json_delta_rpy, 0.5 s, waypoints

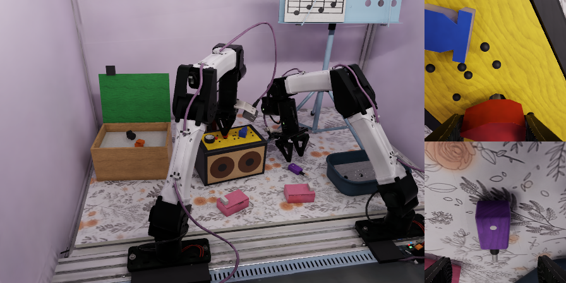R 322 -137 58, -31 -17 -94, 46 -89 0, 53. L 358 98 162, -2 2 -100, -94 35 3, 37. Camera -568 289 688, 84 -13 -52, -15 -99 1

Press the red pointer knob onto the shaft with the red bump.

{"right": {"position": {"x": 0.0, "y": 0.0, "z": -0.1}}, "left": {"position": {"x": -0.3, "y": -0.8, "z": -17.1}, "rotation": {"roll": -0.6, "pitch": -0.5, "yaw": 0.5}, "grip": 0.32}}
